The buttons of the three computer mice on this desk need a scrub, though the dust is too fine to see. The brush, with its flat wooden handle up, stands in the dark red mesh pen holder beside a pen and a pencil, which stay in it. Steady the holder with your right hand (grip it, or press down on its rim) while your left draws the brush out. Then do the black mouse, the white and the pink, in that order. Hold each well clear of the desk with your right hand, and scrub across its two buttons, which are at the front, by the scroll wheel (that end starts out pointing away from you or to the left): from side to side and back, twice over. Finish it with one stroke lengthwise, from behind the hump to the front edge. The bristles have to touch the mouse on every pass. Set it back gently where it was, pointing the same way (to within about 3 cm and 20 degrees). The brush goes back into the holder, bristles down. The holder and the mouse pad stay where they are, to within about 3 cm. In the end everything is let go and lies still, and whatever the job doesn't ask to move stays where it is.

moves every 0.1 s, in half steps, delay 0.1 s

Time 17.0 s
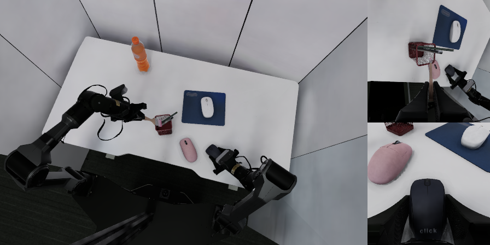C573 R536773295446560560573499568053 L460717320553584505583446514005

R498500499500498500460
R500500500500500500460
R500494500
R501490498
R503476497501500503490 L504500499501502498495
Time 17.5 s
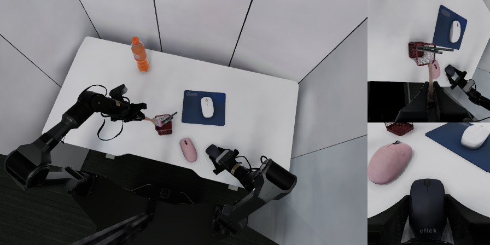C573 R536773294446560559573499568053 L460717320553584505583446514005

R506462496503500503490 L508498496501504496495
R501430496509496505490 L520492490504510489495
R492408498511492504490 L530488485506516483495
R457406515516478503490 L540488480507520477495
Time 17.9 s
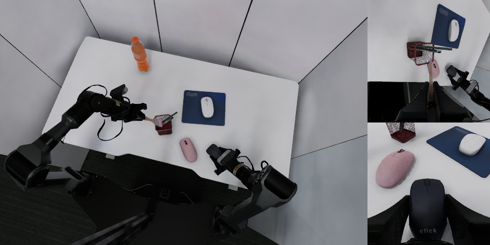C573 R537765294444558559572499569053 L461716320556583504582444511005

R424414532518468502490 L543490478511522474495
R399424545522460503490 L548494476511524472495
R397426559525460502490 L550496474511526472495
R401430558525464502490 L550502474509526471495
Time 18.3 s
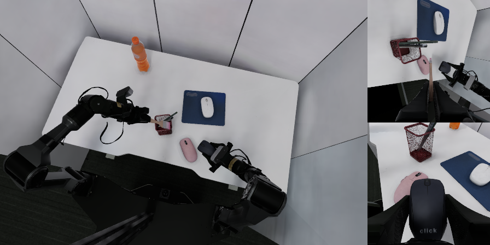C573 R524754297433554551558494581053 L467715316567575501575433499005

R407432558525466502490 L548508476509524473495
R430444547520476502490 L548518476508524475495
R450454536516484503490 L546524475506522475495
R474468521510494503490 L543526476506522477495
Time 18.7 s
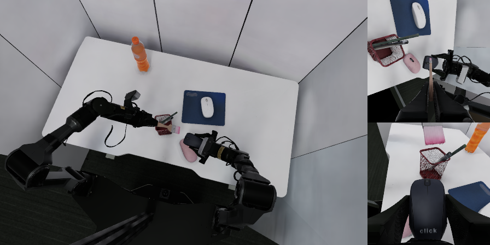C573 R509746304424549542540485590053 L475715312578562493561422484005

R489476515508498502490 L540526480505520478495
R498480514506500502490 L532522485506514483495
R499480515508502502490 L523520488504510489495
R499482515508502502490 L513516494502504494495
